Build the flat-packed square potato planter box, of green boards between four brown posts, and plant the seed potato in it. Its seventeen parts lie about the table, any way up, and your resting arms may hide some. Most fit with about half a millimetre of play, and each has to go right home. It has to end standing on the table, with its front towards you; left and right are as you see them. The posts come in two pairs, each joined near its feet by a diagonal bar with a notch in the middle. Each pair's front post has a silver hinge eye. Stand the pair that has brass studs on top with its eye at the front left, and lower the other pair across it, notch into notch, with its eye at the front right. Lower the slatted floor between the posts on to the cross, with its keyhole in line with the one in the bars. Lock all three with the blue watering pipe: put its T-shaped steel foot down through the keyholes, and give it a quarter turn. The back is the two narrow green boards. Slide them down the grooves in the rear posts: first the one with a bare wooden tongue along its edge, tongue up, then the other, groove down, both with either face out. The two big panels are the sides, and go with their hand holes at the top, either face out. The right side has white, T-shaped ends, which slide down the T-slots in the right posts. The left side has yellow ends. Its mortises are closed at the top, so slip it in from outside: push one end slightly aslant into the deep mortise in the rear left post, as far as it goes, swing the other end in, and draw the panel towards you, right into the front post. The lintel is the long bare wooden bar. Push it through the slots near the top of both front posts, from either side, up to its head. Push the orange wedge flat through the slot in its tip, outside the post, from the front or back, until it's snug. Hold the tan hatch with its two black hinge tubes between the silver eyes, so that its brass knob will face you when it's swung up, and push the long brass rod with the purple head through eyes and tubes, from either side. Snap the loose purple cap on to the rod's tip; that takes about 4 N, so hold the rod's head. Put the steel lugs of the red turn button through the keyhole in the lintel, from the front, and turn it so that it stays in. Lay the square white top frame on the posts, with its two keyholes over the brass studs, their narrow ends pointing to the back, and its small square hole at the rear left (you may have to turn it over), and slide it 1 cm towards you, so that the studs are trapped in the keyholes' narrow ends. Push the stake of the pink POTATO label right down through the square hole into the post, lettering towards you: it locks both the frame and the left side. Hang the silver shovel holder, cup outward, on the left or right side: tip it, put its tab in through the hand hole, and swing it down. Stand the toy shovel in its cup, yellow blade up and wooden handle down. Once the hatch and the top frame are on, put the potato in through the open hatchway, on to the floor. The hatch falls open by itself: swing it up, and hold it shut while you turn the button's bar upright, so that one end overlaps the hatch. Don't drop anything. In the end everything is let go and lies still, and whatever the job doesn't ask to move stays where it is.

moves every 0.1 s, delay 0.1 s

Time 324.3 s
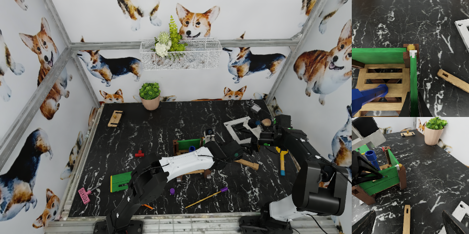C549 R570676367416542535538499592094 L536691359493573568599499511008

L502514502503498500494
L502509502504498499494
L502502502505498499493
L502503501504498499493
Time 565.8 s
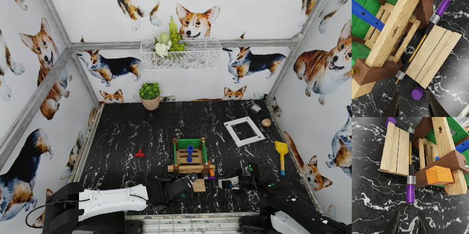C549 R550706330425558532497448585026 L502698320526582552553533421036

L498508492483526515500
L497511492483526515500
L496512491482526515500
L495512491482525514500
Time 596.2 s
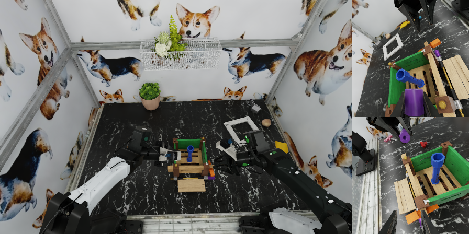C549 R541678334415552509523520595033 L503672343586546520493551414022

R520525493524492488500
R519526494523492488500
R518527494523493488500
R516527495524492488500
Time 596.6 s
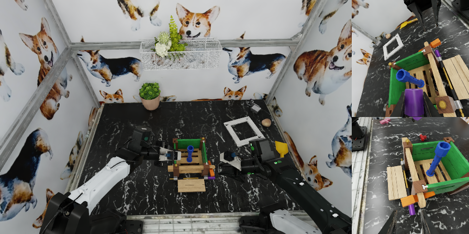C549 R547685331419557516516495599033 L503672344586546520493551414022

R515527497525493488500
R512529500526493488500
R510529502525493489500
R506521504519495491500
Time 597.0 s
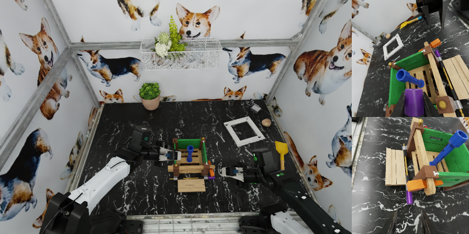C549 R551694328424560524507470595033 L503672344586546520493551414022

R502517508514497494500
R498513510511498496500
R496515508508498497500
R496512507507499497500
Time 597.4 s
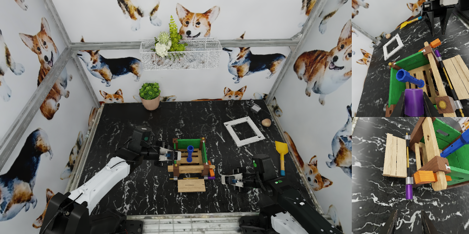C549 R552700328426560529500457590033 L503672344586546520493551414022

R497510508506500498500
R497509507505500498500
R497510506504500498500
R497510505503500498500
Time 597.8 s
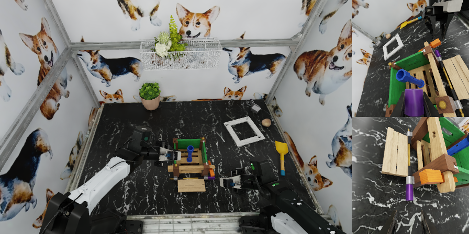C549 R551703329426559531498451587033 L503672344586546520493551414022

R497509505503500498500
R498506505
R499503505
R499502504
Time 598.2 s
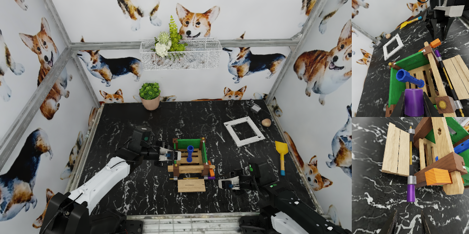C549 R550705329426559532497449586033 L503672344586546520493551414022

R499502503
R500503502
R500504501
R500503501
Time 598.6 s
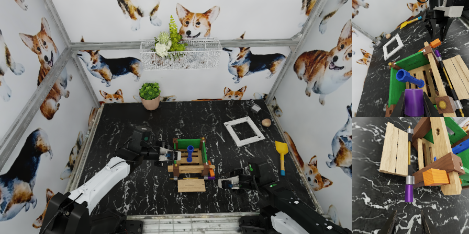C549 R550705330426559533497448585033 L503672344586546520493551414022

hold
hold
hold
hold
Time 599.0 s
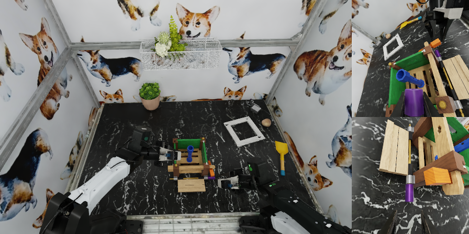C549 R550705330427560533497448586033 L503672344586546520493551414022

hold
R496504502
R493507504499501500500
R490510506
R490508509
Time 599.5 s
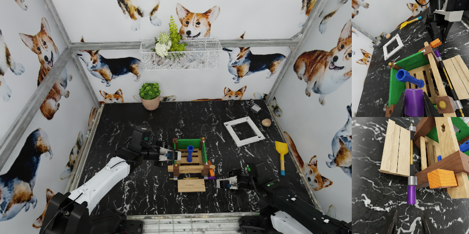C549 R549708330427561531496450587033 L503672344586546520493551414022

R490505512502502500500
R490503513503503501500
R491501512503502501500
R492498511504502502500
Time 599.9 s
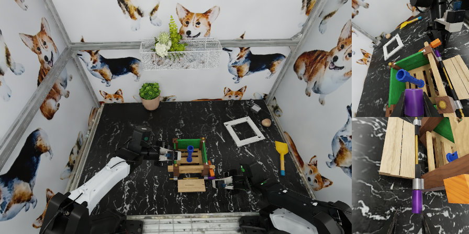C549 R546712331429563530495453588033 L503672344586546520493551414022

R494499509503502501500
R494500507
R494501507
R494502507
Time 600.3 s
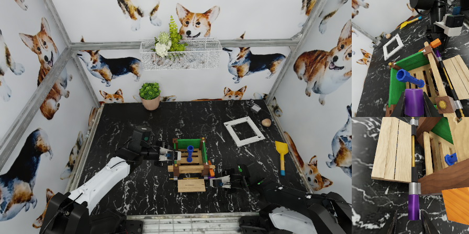C549 R544713333429563531496452588033 L503672344586546520493551414022

R494501507
R494500507
R494500507
R493500507
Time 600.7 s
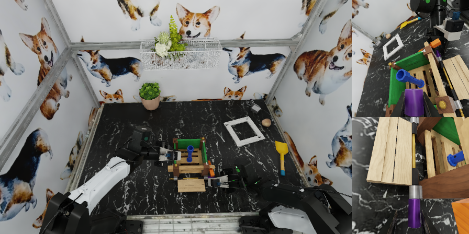C549 R542715334429563531496452588033 L503672344586546520493551414022

R495499506
R497497505
R498496505
R499496504
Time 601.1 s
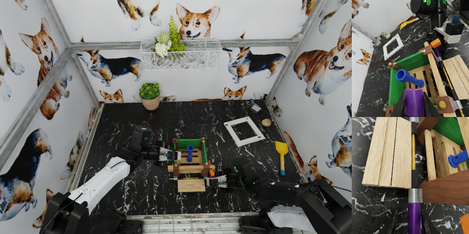C549 R541715334429563532496452588033 L503672344586546520493551414022

R499498503
R499498502
R499498502
R499499502
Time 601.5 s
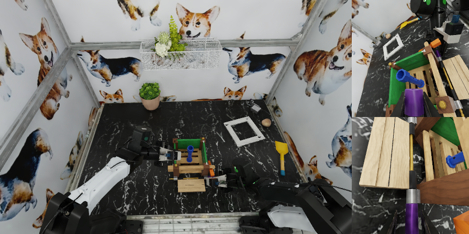C549 R541715335429562532497451587033 L503672344586546520493551414022

R499499501
hold
R500499501500500501467
R500499501500500501467
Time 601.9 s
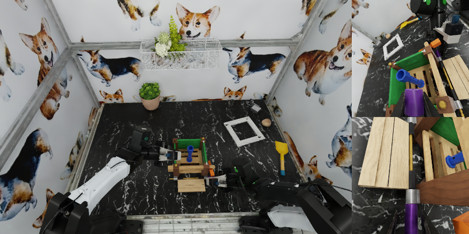C549 R541715335429562533497451587024 L503672344586546520493551414022

R500500500500500500486
R500500499499499500486
R500500499499500500486
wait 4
L486504498498498502490
L471509496496496503490
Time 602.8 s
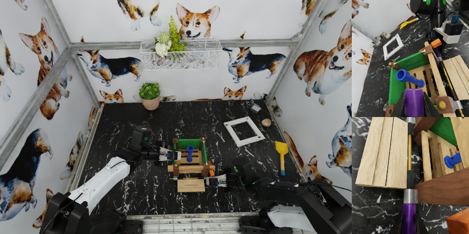C549 R541715335429562533497450587016 L503672343586546520493551414022

L460513493494495505490
L457522487491495507490
L460532479488496508490
L464537476486497509490
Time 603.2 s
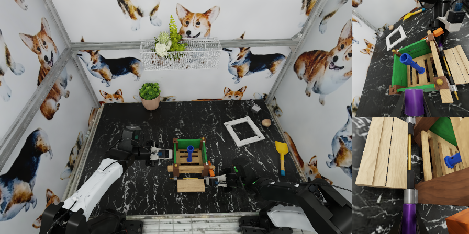C549 R541715335429562533497451587016 L492673345582550527498549413022

L472545475485496509490
L480549476486496508490
L484552477486496508490
L488553482489496508490
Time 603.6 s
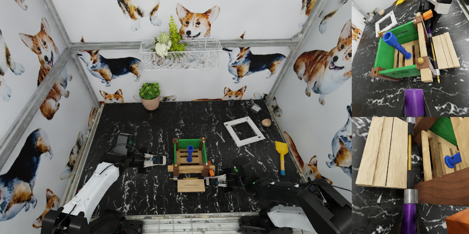C549 R541715335429562533498451587016 L484683339577559524499538408022

L492552487491496507490
L496554489492496507490
L500551493493496506490
L502543496496496505490
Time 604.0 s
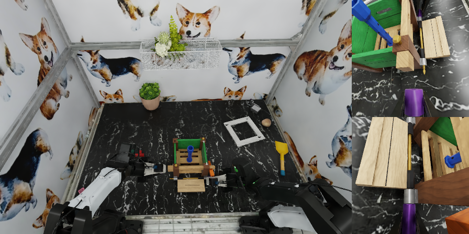C549 R541715335429562533498451587016 L482698334573566520501529404022

L502535499498496503490
L501529500499497503490
L502525500499497502490
L503522499
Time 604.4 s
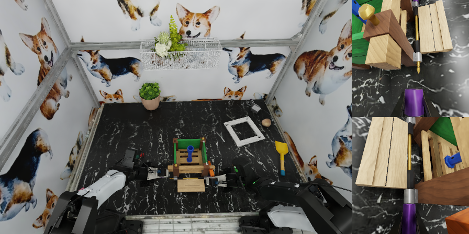C549 R541715335429562533498451587016 L483707334570568520502526403022

L503520498
L501516497
L500515497
L500516496
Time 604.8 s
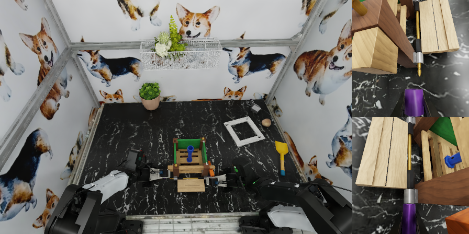C549 R541715335429562533498451587016 L485710335570568521503527404022

L501518494
L501519493497500502490
L500515494
L499513495
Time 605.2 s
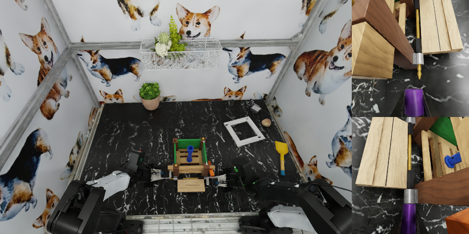C549 R541715335429562533498451587016 L486712335570568521503527404022

L497511494
L497511493
L497511492497499502490
L497511492497499502490
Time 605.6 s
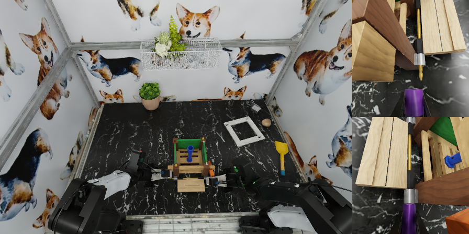C549 R541715335429562533498451587016 L486713335570568522503527404022

L497510493497500502490
L498506496
L499502499
hold
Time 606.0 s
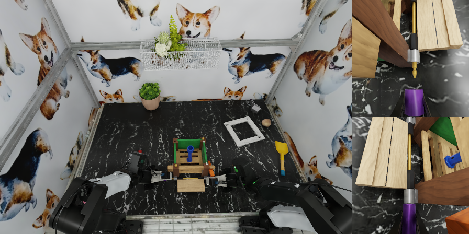C549 R541715335429562533498451587016 L486715334569569520503525403022

hold
L502500499500500499490
L506501499499501499490
L508501499498501498490
L510500500497501498490
L508497502
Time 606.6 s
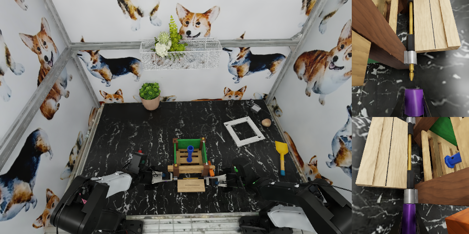C549 R541715335429562533498451587016 L487716333569570518502523403022

L506495504
L505494506
L504494506
L504494506
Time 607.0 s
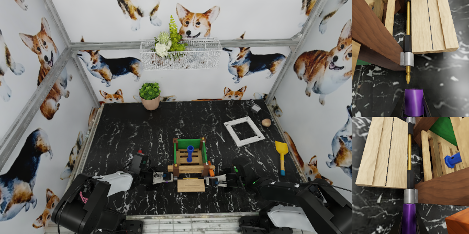C549 R541715335429562533498451587016 L487717332569570517502521402022

L504493506
L504494505
L503496503
L502498500
hold
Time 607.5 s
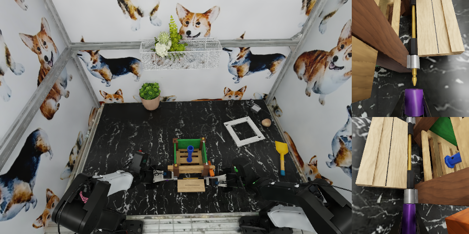C549 R541715335429562533498451587016 L488716334570569518503523403022

hold
hold
hold
hold
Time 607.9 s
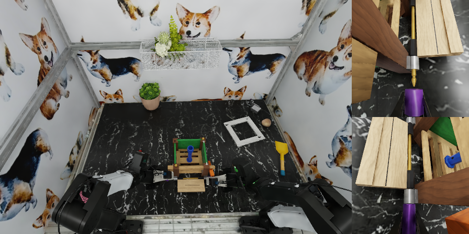C549 R541715335429562533498451587016 L488716333570569517502522403022

hold
L502499500
L505499500
L507499501
L507500502
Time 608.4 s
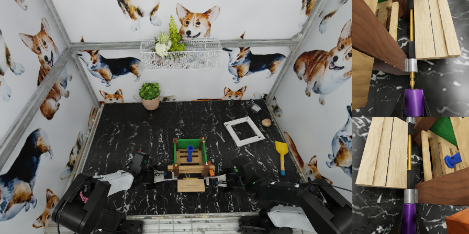C549 R541715335429562533497451587016 L489715333571569516502522402022

L504500503
L502501502
L500501502
L500501502
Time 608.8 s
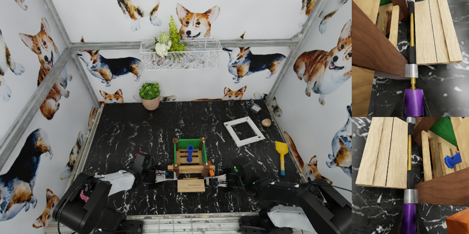C549 R541715335429562533497451587016 L491715333571568517502522402022

L500501502
L499501502
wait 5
L503501501
L508501501
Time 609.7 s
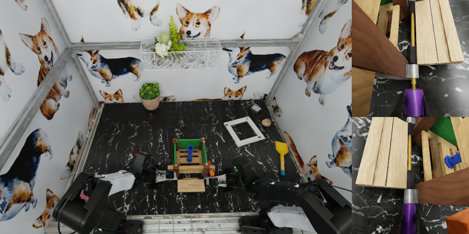C549 R541715335429562533497451587016 L491715333571568517502522402022

L511501501
L510501500499499501490
L508501500
L507501501
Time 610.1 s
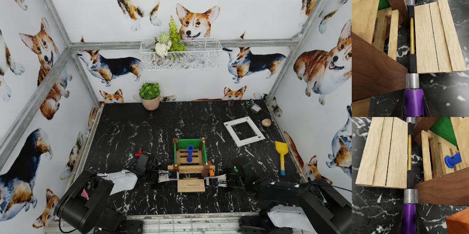C549 R541715335429562533497451587016 L494715333571569517501523403022

L508501500
L511501501
L510501501
L510501500
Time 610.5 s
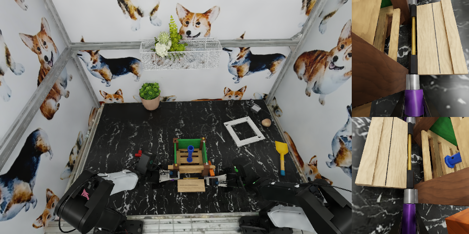C549 R541715335429562533498451587016 L495715334570570517503521402022

L509501500
L509501500
L509501500
L509501500
L509501500
L509501500
L509501500
L509501500
L509501500
L509501500
L509501500
L506501501
L503500501501500499490
L503500501
L501500501
L499500501
L497500502500500500490
L495500502
L496500500
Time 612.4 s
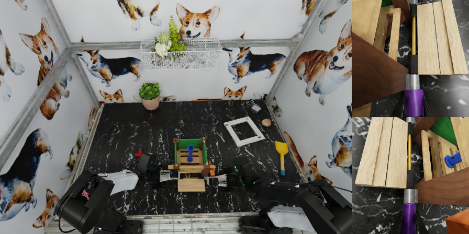C549 R541715335429562533498451587016 L495715334570570518504521402022

L497501500
L497501500
L497501500
L497501500
L497501500
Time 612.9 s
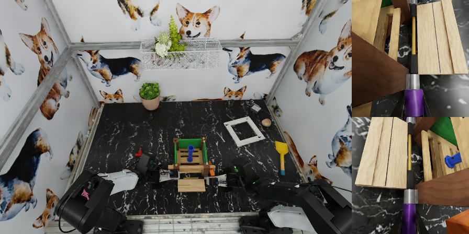C549 R541715335429562533498451587016 L495715334570570517503521402022

L497501500
L497501500
L498501500
hold
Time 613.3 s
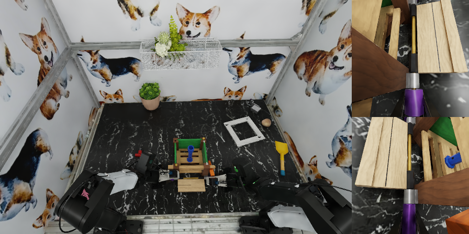C549 R541715335429562533498451587016 L494715334570569517503521402022

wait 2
L499501500500499500514
L499501500500499500511
L499501500500499500510
hold
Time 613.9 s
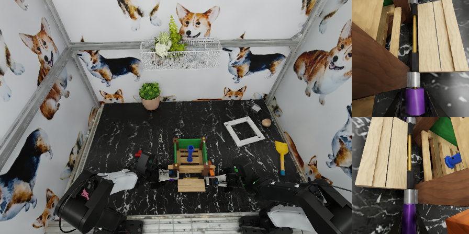C549 R541715335429562533498451587016 L494715334570569517504521402033

hold
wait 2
L501500498
L501500498
hold
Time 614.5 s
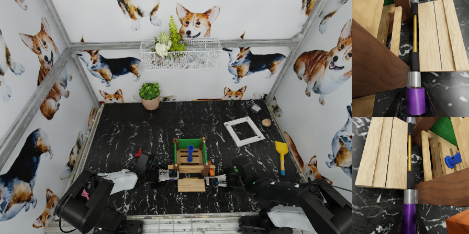C549 R541715335429562533498451587016 L494715334570569518504521402032

hold
R500500500500499500514
R500500500500499500511
R500500500500499500509
